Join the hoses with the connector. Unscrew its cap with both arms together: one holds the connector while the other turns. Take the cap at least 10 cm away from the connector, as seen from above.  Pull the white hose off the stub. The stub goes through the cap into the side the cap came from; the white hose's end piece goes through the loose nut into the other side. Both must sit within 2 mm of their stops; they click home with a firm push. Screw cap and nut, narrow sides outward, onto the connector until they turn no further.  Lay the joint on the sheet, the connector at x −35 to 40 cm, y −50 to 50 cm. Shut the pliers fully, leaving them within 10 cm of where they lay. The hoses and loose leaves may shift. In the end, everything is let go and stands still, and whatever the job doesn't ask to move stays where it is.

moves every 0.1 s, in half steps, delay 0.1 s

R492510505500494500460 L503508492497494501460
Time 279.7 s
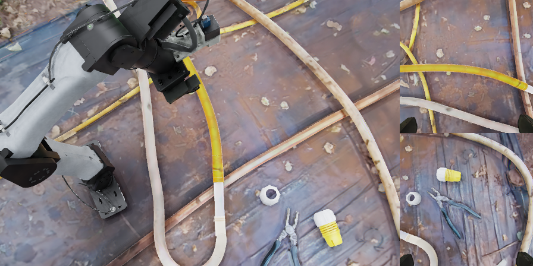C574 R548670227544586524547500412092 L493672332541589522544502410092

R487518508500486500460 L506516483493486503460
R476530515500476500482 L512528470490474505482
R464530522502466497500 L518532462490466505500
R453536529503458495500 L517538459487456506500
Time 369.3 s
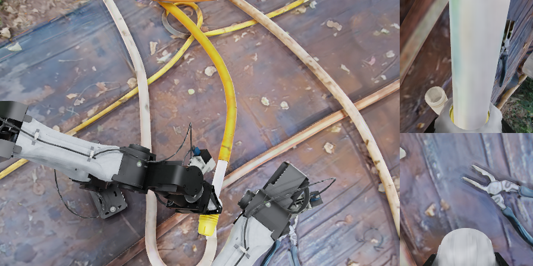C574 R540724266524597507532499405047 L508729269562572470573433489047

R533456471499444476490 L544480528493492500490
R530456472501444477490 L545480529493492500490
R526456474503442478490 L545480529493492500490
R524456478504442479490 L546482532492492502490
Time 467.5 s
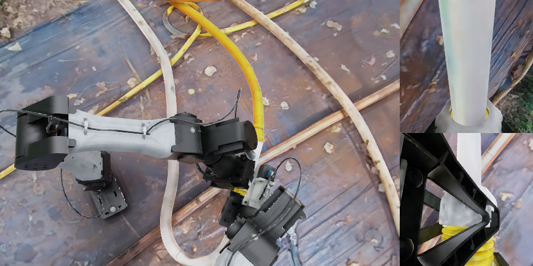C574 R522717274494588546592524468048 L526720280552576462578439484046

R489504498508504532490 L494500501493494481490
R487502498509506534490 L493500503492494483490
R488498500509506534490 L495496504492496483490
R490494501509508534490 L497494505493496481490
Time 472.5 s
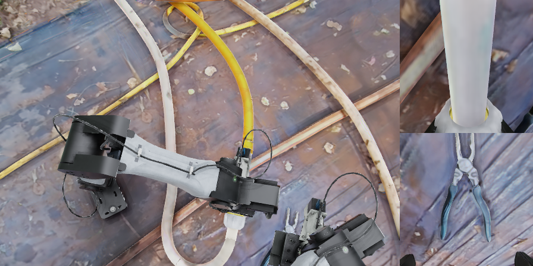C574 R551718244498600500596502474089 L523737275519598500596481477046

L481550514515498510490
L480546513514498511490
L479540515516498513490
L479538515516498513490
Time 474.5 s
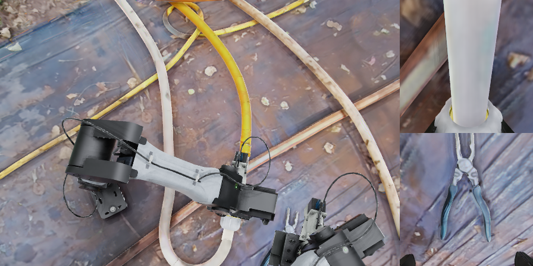C574 R551718244498600500596502474089 L521743275516599504596486476046

R502538501 L501498506503500499520
R497566498 L499490504503500499516
R485592493495500508500 L503478492
R482580491493498510500 L504476486492500497500
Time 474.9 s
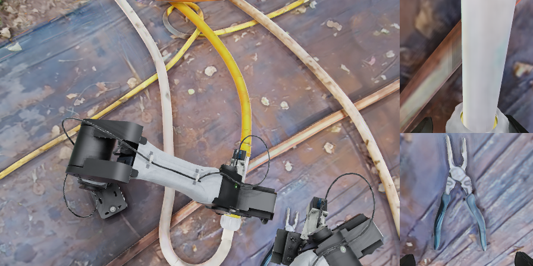C574 R554723246502600502596499474089 L520744277514599509597488477064

R480580490495498508500 L506458483492500495500
R484582492497498505500 L505440482492502495500
R482584491496500507500 L500418481490502493500
R476580489493500510500 L501402479490502489500
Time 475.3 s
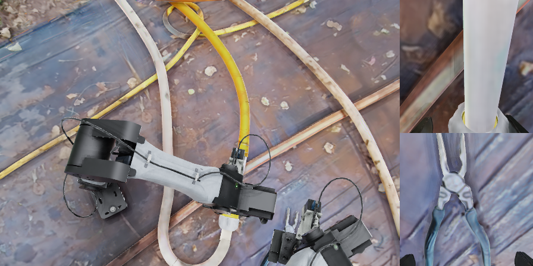C574 R554735246502600502596499474089 L518741278510599509597492477064

R478568490495500508500 L503396481490502486500
R479556491496498507500 L507400478488502485500
R479548491496498507500 L512412477488502485500
R479534491496498507500 L512422477488502485500
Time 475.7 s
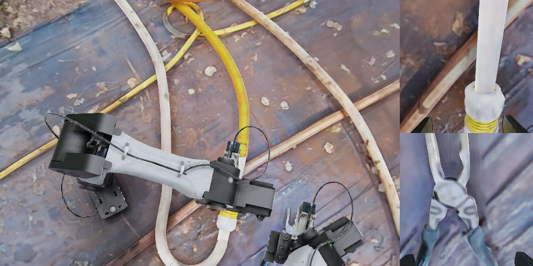C574 R554743246500600501596500474089 L514731279508599511597494477064

R478522490496500507500 L511430479488502485500
R479516491497500505500 L511436479486502484500
R481514492 L512440477486502484500
R481514492 L514444475488502485500
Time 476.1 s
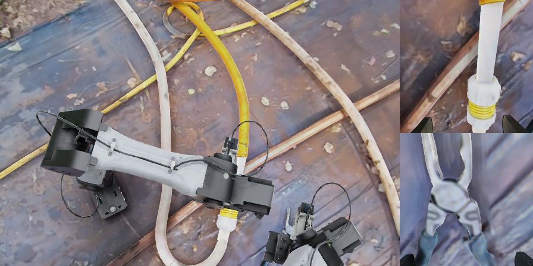C574 R554746245500600500596500474089 L512724280509599511597494477064

R481514492 L514446475488502485500
R483512494 L512448477488502485500
R487508494 L512448477487502487500
L512450477487502487500
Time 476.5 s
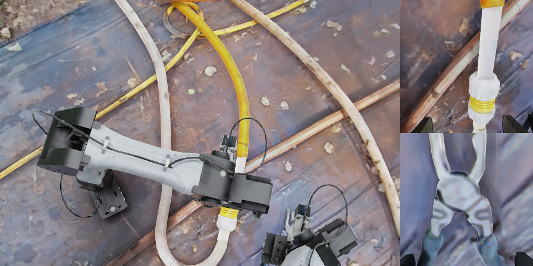C574 R552747244498600499596502474089 L512721280509599511597494478064

L515456477488504485500
L515460477488504485500
L515462477487504487500
L515464477487502487500
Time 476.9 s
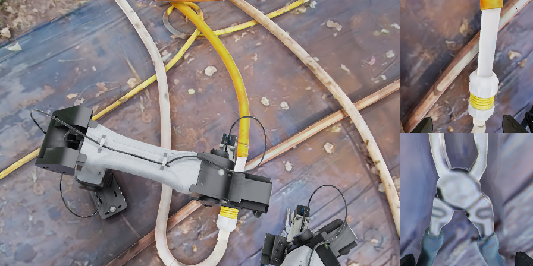C574 R551748244498600499596502474089 L511719280509599511597493478064

L516466475487502487500
L516466475487504487500
L512472477488502490500
L506484480490502493500
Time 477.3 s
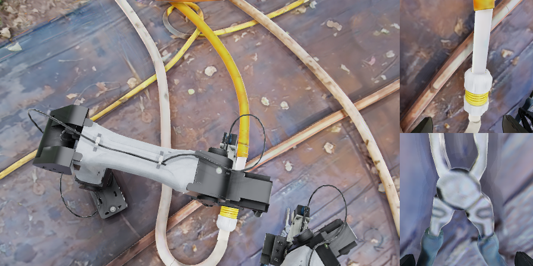C574 R551748244498600499596502474089 L513716279513599509597489478064

L503494485494502498500
L499500490
L502500494
hold
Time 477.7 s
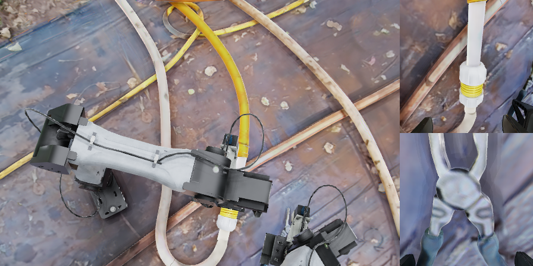C574 R551748244498600499596502473089 L513715278515599506597487477064

hold
hold
hold
R502498501500500500460
R502498501500500500460
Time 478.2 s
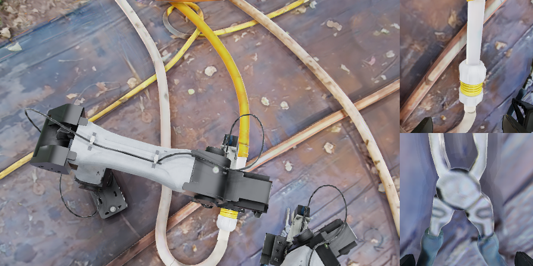C574 R551748244498600499596502473079 L513715277515599505596487477064

R502498501501500498460
R503498502501500498460
R502498501501500498460
R502498501501498498460
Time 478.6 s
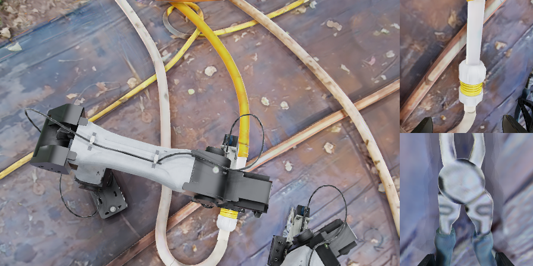C574 R551748244498600498596502473054 L513715277515599505596487477064

hold
hold
hold
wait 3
R498500499500500500514
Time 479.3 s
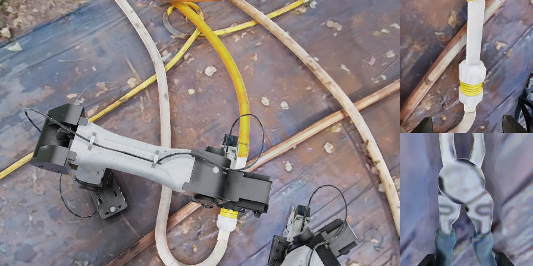C574 R552748244498600499596502473054 L513715277515599505596487477064

R498500499500500500513
R498500499500500500511
hold
hold
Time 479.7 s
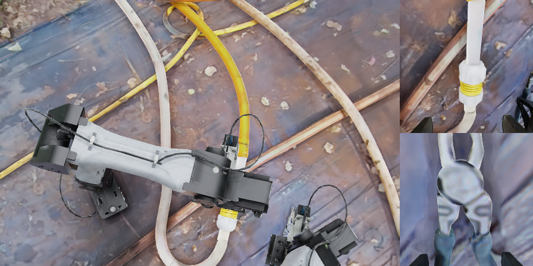C574 R552748244498600499596501473066 L513715277515599506596487477064

hold
R498488499
R500478500
R502454501
R506434502
R518404509503500495500
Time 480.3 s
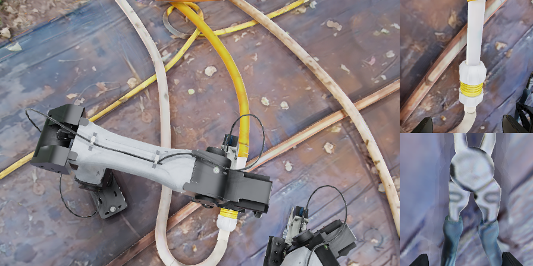C574 R549744243496600497596504473066 L513715277515599506596487477064

R525384514505500492500
R525370514505500492500
R523364512505500492500
R521406511505500492500
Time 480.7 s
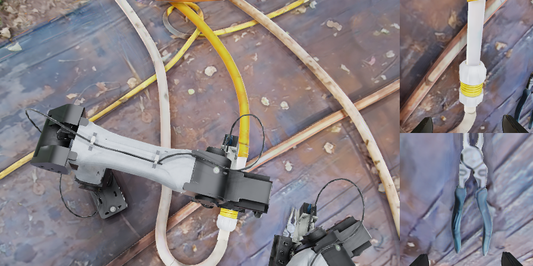C574 R550726243495600497596504474066 L513715277515599506596487477064

R521452511505500492500
R511484505
R508492505
R508492505
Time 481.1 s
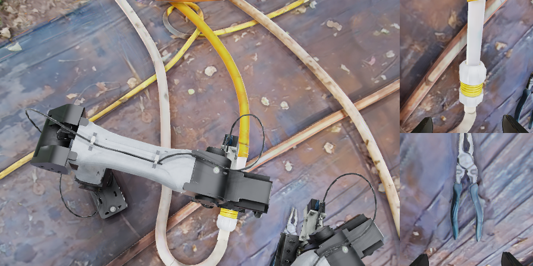C574 R551718244498600499596502474066 L513715277515599506596487477064

R508492505
R507496504
R505500503
R503502502
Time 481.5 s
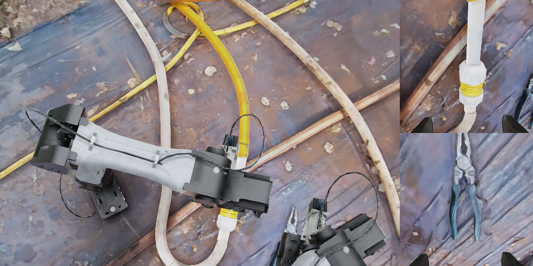C574 R552717244499600499597500474066 L513715277515599506596487477064

R502504501
R500508500
R500508500
R499506502
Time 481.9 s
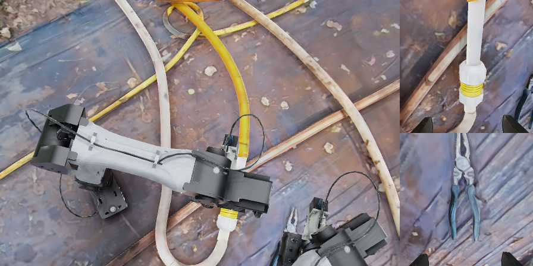C574 R553717245499600499597500474066 L513715277515599506596487477064

hold
hold
hold
hold
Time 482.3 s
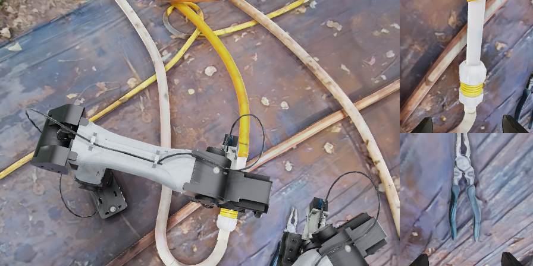C574 R553717245499600499597501474066 L513715277515599506596487477064

hold
hold
hold
hold
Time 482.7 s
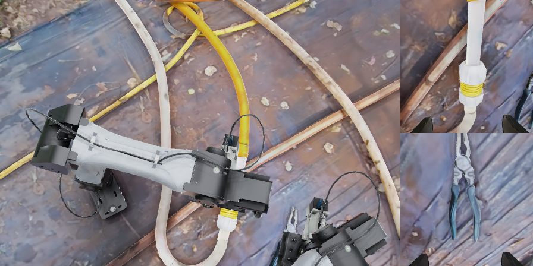C574 R553717245499600499597501474066 L513715277515599506596487477064

hold
hold
hold
hold
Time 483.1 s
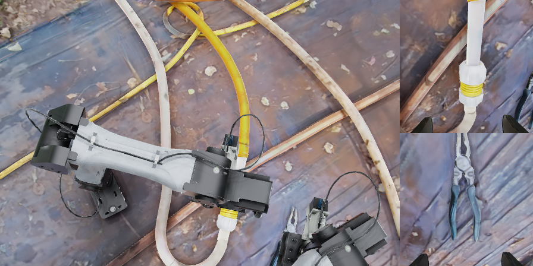C574 R553717245499600499597501474066 L513715277515599506596487477064

hold
hold
hold
hold
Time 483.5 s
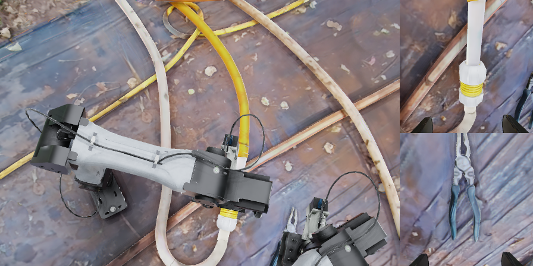C574 R553717245499600499597501474066 L513715277515599506596487477064

done
